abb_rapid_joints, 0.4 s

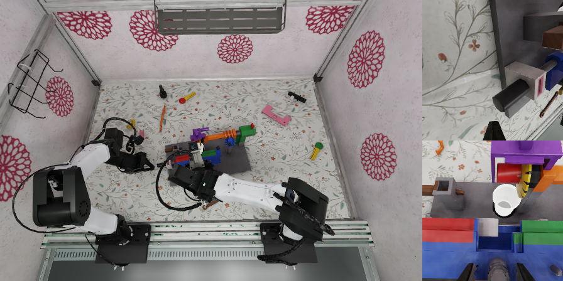R joints 68 99 66 -28 35 47, 240 29 126, 69 14 -71, 21 -98 1, 33. L joints 5 94 48 -46 38 4, 251 220 57, 3 -61 -79, 0 -79 61, 0. Camera -42 -35 905, 44 1 -90, -1 -100 -2
T_ROB_R: MoveAbsJ [67.5,99.0,65.7,-28.1,35.1,46.6], vmax, fine, tool0;
T_ROB_R: g_MoveTo 32.9;
T_ROB_L: MoveAbsJ [4.8,93.6,47.6,-45.7,37.8,4.1], vmax, fine, tool0;
T_ROB_L: g_MoveTo 0.0;

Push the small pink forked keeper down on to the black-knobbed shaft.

T_ROB_R: MoveAbsJ [69.0,98.0,67.5,-35.0,36.3,49.9], vmax, fine, tool0;
T_ROB_R: g_MoveTo 33.7;
T_ROB_L: MoveAbsJ [5.0,93.6,48.5,-46.7,35.1,3.9], vmax, fine, tool0;
